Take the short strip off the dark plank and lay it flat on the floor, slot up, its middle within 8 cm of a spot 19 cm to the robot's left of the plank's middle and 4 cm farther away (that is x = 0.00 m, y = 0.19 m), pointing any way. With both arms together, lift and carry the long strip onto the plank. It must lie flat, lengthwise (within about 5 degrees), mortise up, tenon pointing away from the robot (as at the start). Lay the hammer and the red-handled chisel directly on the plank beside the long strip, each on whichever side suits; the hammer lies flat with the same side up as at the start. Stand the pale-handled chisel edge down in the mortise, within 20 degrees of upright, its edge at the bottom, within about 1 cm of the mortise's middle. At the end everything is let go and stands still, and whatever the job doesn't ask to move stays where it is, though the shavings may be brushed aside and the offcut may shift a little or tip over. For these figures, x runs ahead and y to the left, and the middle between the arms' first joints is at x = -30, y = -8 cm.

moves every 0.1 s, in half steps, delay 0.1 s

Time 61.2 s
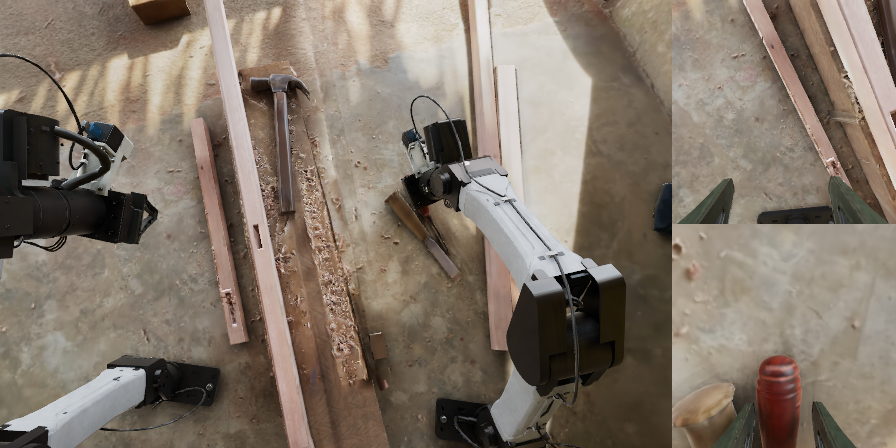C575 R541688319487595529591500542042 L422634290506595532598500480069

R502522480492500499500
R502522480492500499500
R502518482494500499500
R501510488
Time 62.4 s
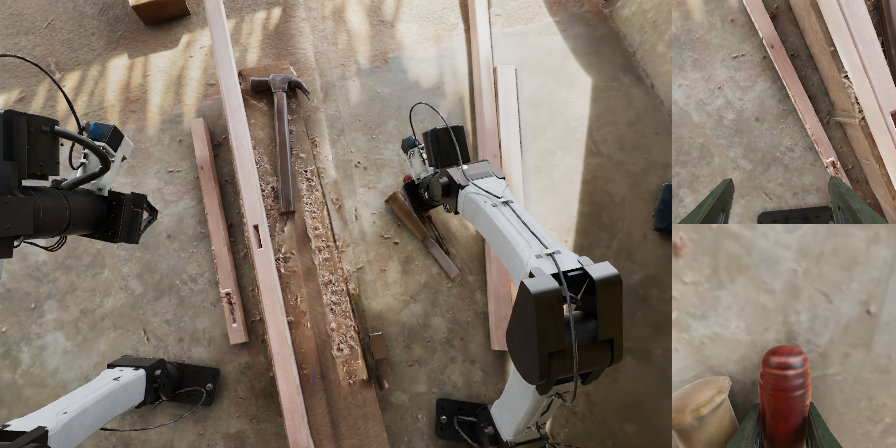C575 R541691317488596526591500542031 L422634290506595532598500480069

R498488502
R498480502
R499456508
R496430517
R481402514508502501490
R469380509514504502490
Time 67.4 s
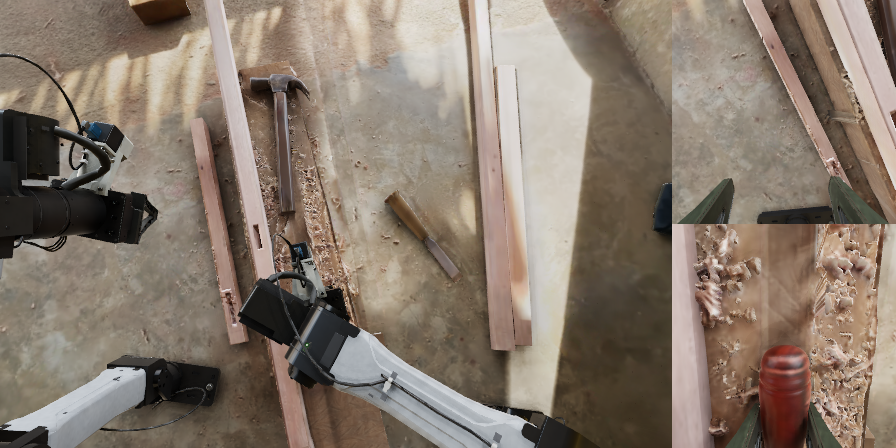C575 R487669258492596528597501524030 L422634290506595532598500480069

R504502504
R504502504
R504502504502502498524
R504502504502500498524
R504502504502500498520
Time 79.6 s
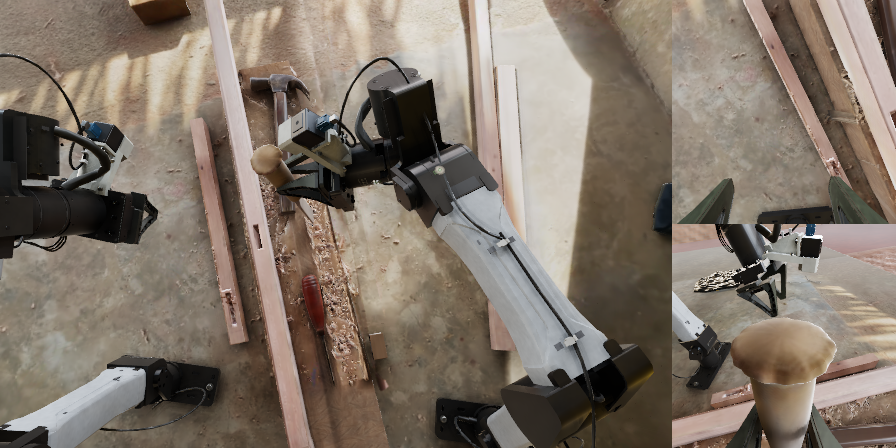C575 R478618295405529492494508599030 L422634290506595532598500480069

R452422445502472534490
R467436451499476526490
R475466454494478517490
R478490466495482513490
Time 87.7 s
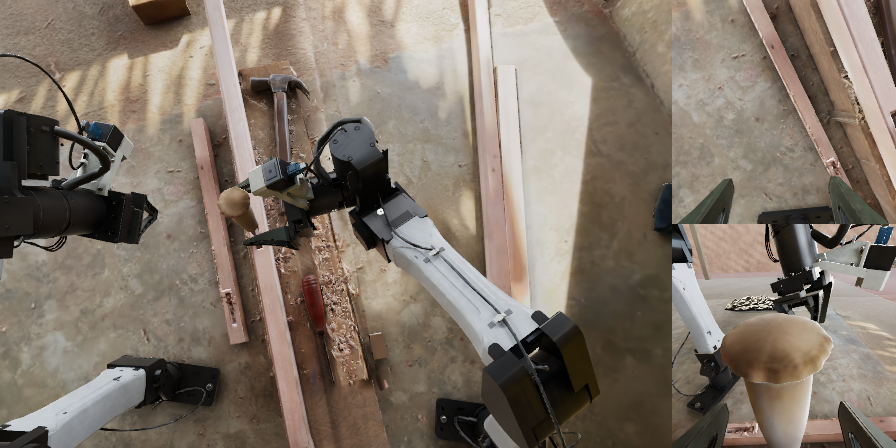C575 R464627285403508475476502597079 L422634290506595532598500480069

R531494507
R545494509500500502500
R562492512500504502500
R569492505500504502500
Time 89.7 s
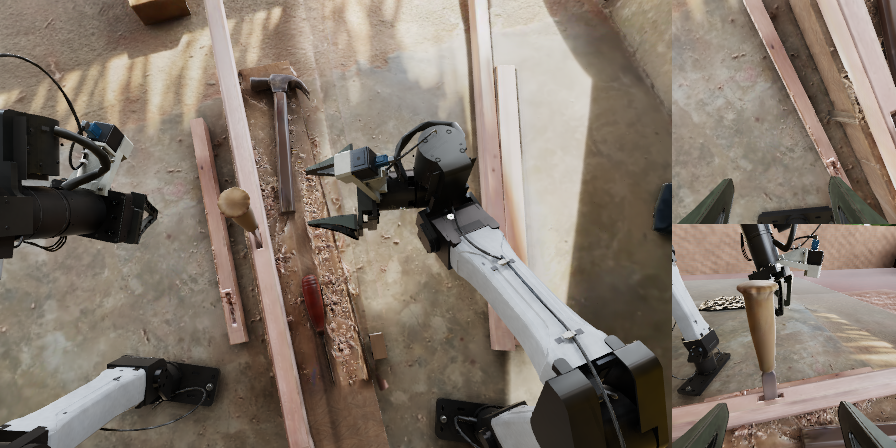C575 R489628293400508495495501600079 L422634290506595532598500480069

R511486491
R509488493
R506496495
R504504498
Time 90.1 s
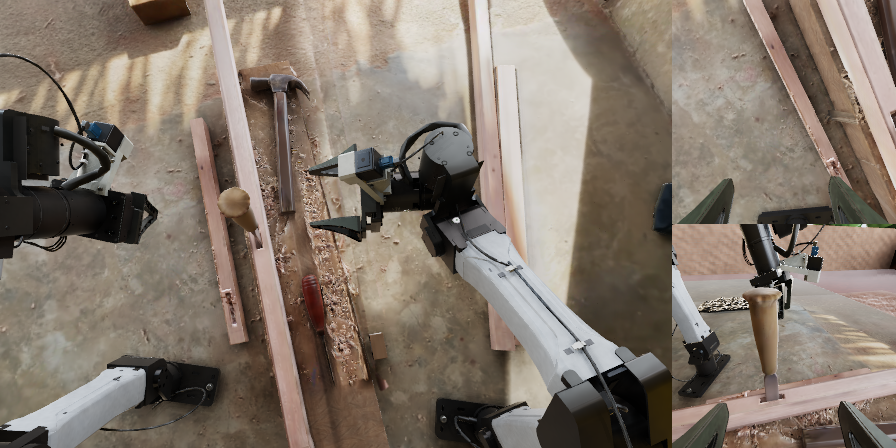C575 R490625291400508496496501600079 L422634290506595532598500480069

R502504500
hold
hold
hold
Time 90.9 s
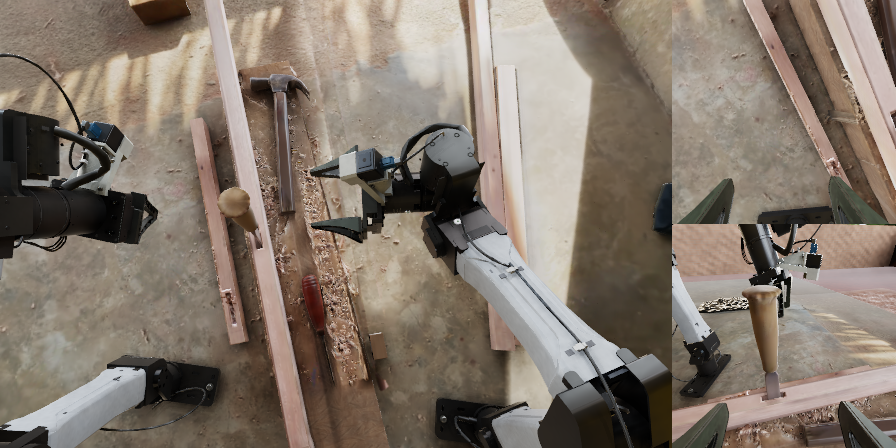C575 R490626291400508496496502600079 L422634290506595532598500480069

hold
hold
hold
hold
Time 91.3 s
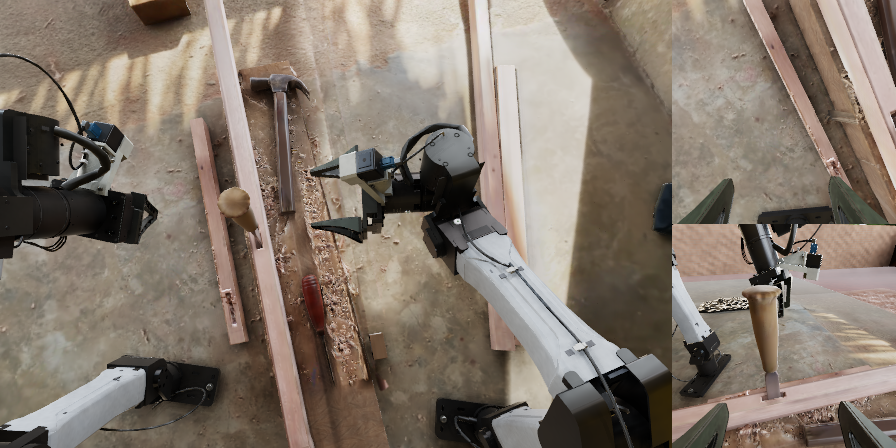C575 R490626291400508496496502600079 L422634290506595532598500480069

hold
hold
hold
hold
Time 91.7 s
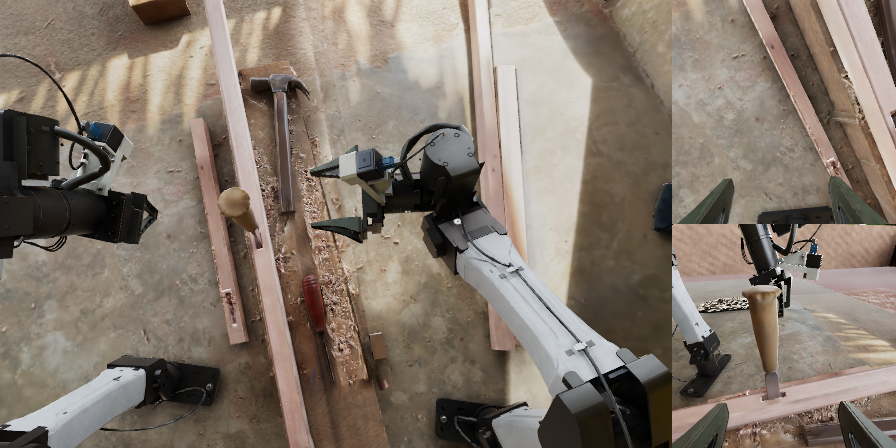C575 R490626291400508496496502600079 L422634290506595532598500480069

done
